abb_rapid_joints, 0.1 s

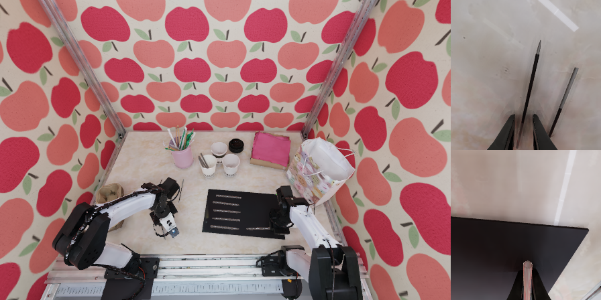R joints 2 64 30 -55 -10 92, 144 -270 19, 0 17 -98, -100 0 0, 7. L joints -29 85 44 -52 6 115, 178 193 15, -9 -5 -99, -58 81 1, 18. Camera -114 -48 890, 63 -2 -78, -1 -100 1
T_ROB_R: MoveAbsJ [2.0,64.5,30.3,-55.1,-10.3,91.9], vmax, fine, tool0;
T_ROB_R: g_MoveTo 7.5;
T_ROB_L: MoveAbsJ [-28.8,85.5,44.1,-51.6,5.6,115.2], vmax, fine, tool0;
T_ROB_L: g_MoveTo 18.3;

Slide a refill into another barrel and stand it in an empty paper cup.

T_ROB_R: g_MoveTo 0.0;
T_ROB_L: MoveAbsJ [-28.8,85.8,43.7,-50.4,5.4,114.7], vmax, fine, tool0;
T_ROB_L: g_MoveTo 7.6;
